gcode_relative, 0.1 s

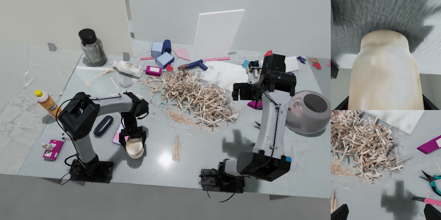R 280 -350 311, 46 2 -89, 3 -100 0, 95. L 103 114 80, -62 -14 -78, 24 -97 -2, 79. Camera -190 -44 940, 51 3 -86, 7 -100 1

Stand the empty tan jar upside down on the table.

T2 G91 G1 X0.3 Y-0.2 Z0.0 A0.0 B0.0 C0.0 S37.8
